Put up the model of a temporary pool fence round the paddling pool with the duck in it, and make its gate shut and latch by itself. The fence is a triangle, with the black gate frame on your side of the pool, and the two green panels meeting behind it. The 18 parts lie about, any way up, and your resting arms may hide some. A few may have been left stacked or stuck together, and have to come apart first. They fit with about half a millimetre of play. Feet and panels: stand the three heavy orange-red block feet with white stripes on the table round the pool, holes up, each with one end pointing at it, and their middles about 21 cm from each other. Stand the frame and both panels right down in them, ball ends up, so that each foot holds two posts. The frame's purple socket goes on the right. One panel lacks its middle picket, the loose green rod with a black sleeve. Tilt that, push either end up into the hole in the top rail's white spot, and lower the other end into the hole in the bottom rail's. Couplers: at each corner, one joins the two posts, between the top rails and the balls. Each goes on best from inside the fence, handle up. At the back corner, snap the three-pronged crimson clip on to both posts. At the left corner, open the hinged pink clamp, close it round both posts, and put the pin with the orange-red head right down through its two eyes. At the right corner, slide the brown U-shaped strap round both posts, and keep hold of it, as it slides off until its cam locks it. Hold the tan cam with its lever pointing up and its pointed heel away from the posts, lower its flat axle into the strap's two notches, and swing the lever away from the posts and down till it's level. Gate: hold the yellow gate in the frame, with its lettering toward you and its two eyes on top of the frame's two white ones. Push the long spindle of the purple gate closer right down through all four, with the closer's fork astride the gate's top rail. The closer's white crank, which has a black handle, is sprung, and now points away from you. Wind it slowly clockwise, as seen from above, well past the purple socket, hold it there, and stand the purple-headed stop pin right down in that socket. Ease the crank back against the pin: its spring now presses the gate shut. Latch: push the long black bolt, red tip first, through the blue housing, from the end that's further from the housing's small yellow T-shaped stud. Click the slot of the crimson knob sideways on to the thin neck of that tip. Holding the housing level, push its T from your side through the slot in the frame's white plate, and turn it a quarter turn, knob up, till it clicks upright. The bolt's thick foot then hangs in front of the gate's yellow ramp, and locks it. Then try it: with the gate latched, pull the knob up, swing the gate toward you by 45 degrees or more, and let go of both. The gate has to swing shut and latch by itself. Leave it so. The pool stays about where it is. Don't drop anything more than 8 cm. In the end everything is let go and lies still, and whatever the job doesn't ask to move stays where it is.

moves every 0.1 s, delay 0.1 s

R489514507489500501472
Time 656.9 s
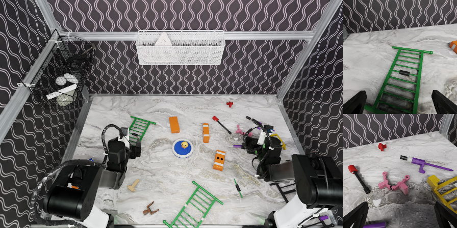C551 R596705382508542590598514484093 L449701380501537593600509496093

R478529513477499503472
R467527523474498502486
R464523524475499501500
R460519518475499500500
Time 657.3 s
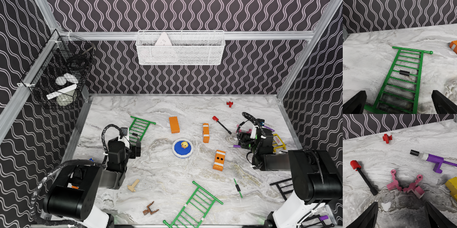C551 R586708391503557582598513487065 L449701380501537593600509496093

R456516515474499498500
R446505516476498497500
R438497517479497496500
R431497510480496495500
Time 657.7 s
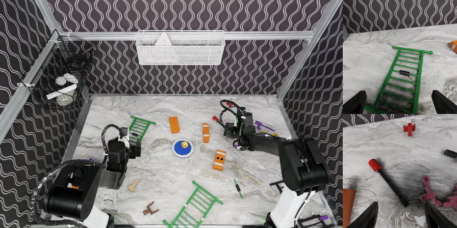C551 R570707400499569572599511491065 L449701380501537593600509496093

R429500503480496494500
R430509490479496492500
R432514481479496490500
R434516471480496488500
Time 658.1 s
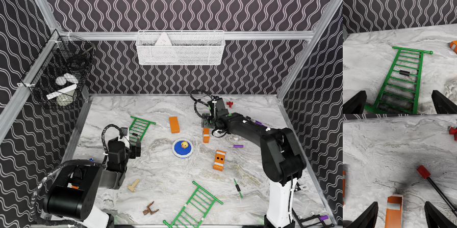C551 R543702406494578562600508500065 L449701380501537593600509496093

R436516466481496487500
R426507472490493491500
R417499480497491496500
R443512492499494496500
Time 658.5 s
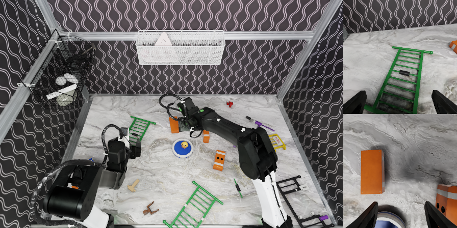C551 R511703399491585552599502513065 L449701380501537593600509496093

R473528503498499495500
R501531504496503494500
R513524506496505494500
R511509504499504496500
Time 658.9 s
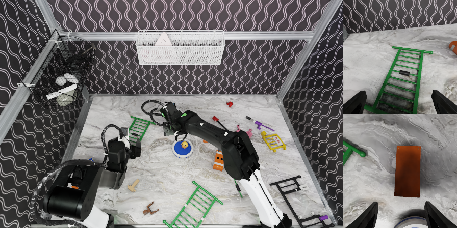C551 R502711398491587549599501517065 L449701380501537593600509496093

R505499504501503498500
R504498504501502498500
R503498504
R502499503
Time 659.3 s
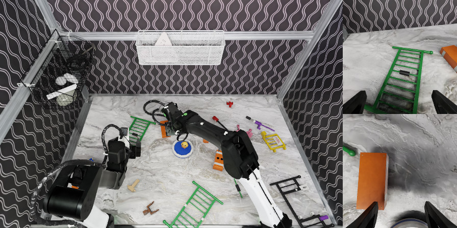C551 R503709399492586550599500515065 L449701380501537593600509496093

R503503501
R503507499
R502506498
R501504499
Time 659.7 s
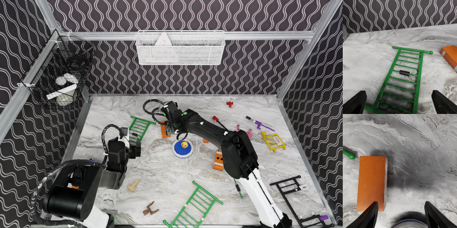C551 R503710399494586550599499514065 L449701380501537593600509496093

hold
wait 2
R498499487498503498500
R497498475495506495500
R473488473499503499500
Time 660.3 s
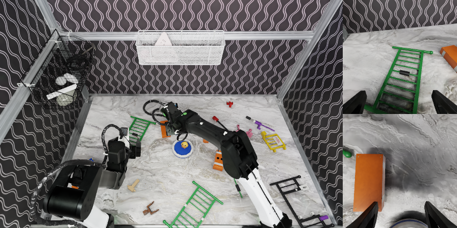C551 R504711398496587549599497512065 L449701380501537593600509496093

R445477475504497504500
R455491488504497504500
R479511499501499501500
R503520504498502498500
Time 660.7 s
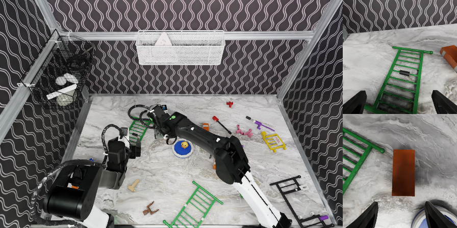C551 R488706391491585551599501516065 L449701380501537593600509496093

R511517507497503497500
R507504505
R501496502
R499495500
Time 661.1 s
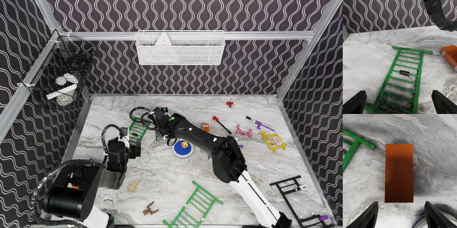C551 R492711394495587549599498513065 L449701380501537593600509496093

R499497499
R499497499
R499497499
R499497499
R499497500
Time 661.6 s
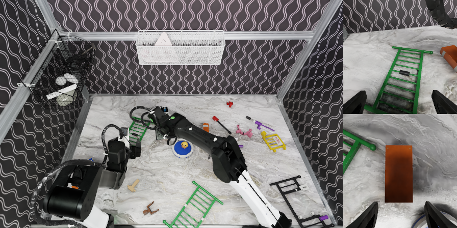C551 R492711394496587549599498513065 L449701380501537593600509496093

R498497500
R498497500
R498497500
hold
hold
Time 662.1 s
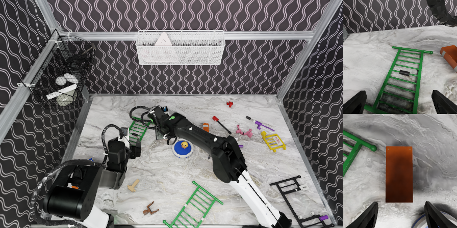C551 R492710394495587549599498513065 L449701380501537593600509496093

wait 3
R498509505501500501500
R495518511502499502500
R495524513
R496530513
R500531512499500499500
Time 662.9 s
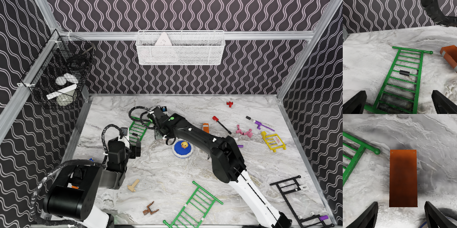C551 R490712395494586551599500513065 L449701380501537593600509496093

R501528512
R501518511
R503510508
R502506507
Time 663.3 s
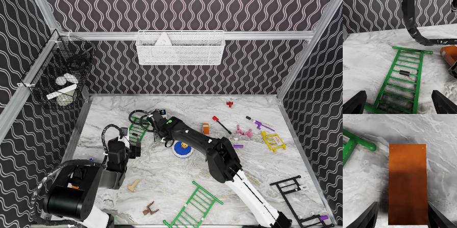C551 R489719397495586550599499513065 L449701380501537593600509496093

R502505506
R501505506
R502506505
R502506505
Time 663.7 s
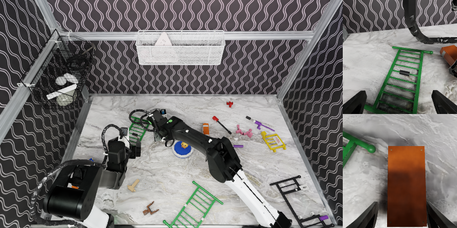C551 R490719397495586550599499513065 L449701380501537593600509496093

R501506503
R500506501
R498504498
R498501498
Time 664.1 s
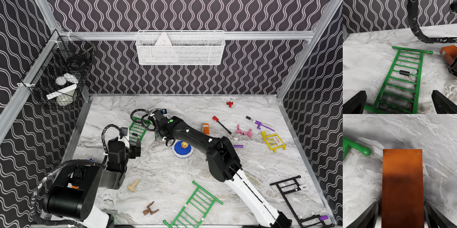C551 R490720399495586551599499513065 L449701380501537593600509496093

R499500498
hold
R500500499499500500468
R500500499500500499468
